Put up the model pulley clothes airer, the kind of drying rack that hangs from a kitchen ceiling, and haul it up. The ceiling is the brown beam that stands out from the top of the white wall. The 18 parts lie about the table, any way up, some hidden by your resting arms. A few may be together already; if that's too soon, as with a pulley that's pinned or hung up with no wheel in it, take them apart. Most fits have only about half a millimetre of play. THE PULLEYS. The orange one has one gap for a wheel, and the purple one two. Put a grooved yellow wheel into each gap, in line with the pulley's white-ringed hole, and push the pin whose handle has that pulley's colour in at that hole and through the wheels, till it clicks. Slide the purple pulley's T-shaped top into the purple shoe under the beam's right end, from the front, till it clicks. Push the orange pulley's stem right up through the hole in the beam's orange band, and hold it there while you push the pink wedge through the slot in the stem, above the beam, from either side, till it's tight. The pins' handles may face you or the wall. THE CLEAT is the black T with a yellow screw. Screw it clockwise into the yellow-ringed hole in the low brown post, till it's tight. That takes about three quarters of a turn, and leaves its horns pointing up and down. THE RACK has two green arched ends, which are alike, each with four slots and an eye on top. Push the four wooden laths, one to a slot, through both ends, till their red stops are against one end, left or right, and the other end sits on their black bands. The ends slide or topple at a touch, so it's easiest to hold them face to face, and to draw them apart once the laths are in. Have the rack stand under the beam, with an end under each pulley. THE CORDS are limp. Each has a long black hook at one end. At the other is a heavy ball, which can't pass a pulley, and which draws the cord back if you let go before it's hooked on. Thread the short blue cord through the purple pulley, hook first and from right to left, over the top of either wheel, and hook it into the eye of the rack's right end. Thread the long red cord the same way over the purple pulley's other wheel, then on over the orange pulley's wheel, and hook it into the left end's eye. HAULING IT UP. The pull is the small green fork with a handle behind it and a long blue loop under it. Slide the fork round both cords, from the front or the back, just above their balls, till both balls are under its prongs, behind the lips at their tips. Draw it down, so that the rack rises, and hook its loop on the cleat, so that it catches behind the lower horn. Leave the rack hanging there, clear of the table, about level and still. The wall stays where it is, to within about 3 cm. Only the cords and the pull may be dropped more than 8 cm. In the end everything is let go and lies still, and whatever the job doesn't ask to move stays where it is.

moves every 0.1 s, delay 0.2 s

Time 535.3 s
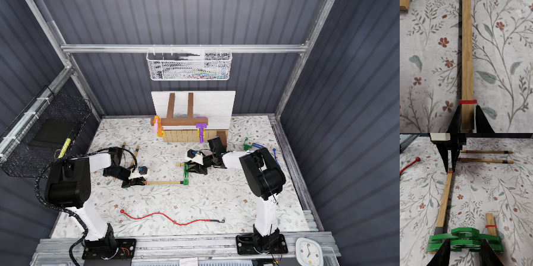C551 R486710361412547500499499600034 L434723348562578499501499400014

R501503501 L511499501
R501503501 L511499500
R501503501 L511499501
R501503501 L511499501
R501503501 L511499501
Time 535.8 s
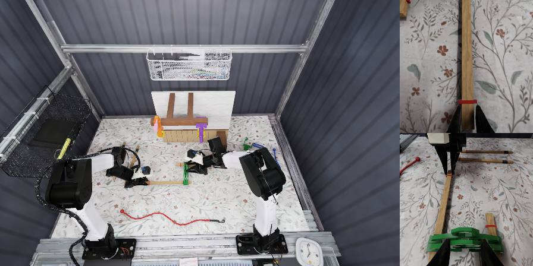C551 R486710361412547500499499600034 L437723348562579499500498400014

R501503501 L511499501
R501503501 L511499501
R501503501 L510499501
R501503501 L511499501
R501503501 L511499501
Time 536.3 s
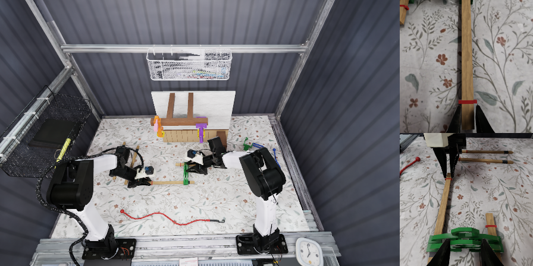C551 R486710361412547500499499600034 L441723348562579499500498400014

R501503501 L511499501
R501503501 L511499502
R501503501 L511499502
R501503501 L510499502
R501503501 L510499502
